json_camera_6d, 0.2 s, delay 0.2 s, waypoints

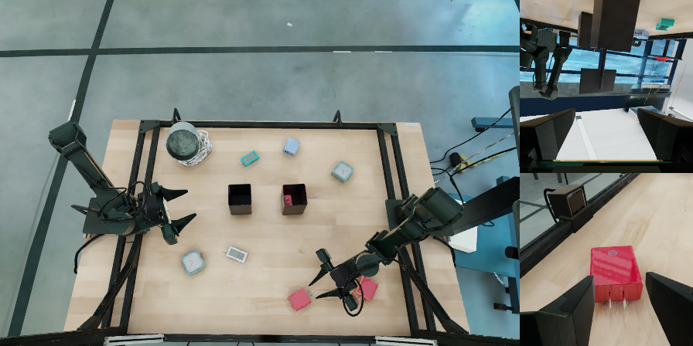R 169 353 941, -82 55 16, -47 -81 35, 35. L -210 91 916, 92 -33 22, -40 -77 49, 80. Camera 1056, 1 -41 -91
{"right": {"position": [0.169, 0.353, 0.941], "rotation": [-0.322, -0.217, -0.921, -0.470, -0.808, 0.355], "gripper": 0.035}, "left": {"position": [-0.210, 0.091, 0.916], "rotation": [-0.006, 0.540, 0.842, -0.399, -0.773, 0.493], "gripper": 0.080}}

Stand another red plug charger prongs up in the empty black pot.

{"right": {"position": [0.167, 0.360, 0.952], "rotation": [-0.317, -0.220, -0.922, -0.473, -0.806, 0.355], "gripper": 0.036}, "left": {"position": [-0.210, 0.091, 0.916], "rotation": [-0.007, 0.539, 0.842, -0.397, -0.774, 0.493], "gripper": 0.080}}
